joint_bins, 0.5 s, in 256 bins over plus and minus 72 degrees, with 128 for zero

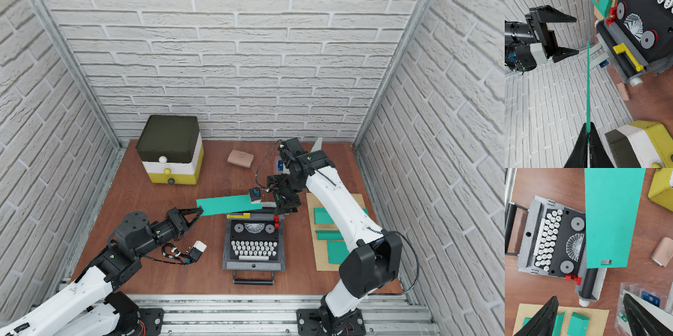R joints 22 92 93 -76 -17 -83, 297 -133 213, 11 36 -93, 95 24 21, 74. L joints -34 46 28 7 14 110, 243 93 242, 65 -74 -19, 10 32 -94, 4. Camera -124 -56 905, 63 -1 -78, 0 -100 1

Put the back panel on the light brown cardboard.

128 128 128 128 128 128 203 129 128 128 128 129 128 0
